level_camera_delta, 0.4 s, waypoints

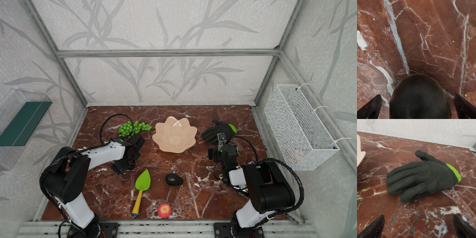R 212 822 504, 1 45 89, 99 -13 6, 94. L -280 860 426, -32 92 24, 58 -2 81, 94. Camera 886, -1 76 64, 100 1 0

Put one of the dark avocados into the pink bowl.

R500500500 L500500500500500500444
